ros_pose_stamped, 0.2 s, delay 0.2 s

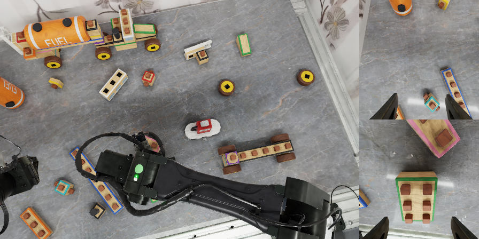R 199 60 78, 0 1 -100, 17 -99 -1, 82. L 297 359 156, 50 5 -87, 10 -99 0, 65. Camera 162 7 759, 26 -6 -96, -22 -98 0
right_pose: {position: {x: 0.1993, y: 0.0602, z: 0.0777}, orientation: {x: -0.996, y: -0.086, z: -0.002, w: 0.006}}
right_gripper: {position: 0.0824}
left_pose: {position: {x: 0.2966, y: 0.3593, z: 0.1555}, orientation: {x: -0.965, y: -0.050, z: -0.258, w: 0.014}}
left_gripper: {position: 0.0650}

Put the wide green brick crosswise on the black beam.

right_pose: {position: {x: 0.1976, y: 0.0651, z: 0.0597}, orientation: {x: -0.996, y: -0.085, z: 0.001, w: 0.004}}
right_gripper: {position: 0.0832}
left_pose: {position: {x: 0.2965, y: 0.3593, z: 0.1553}, orientation: {x: -0.965, y: -0.050, z: -0.257, w: 0.014}}
left_gripper: {position: 0.0654}
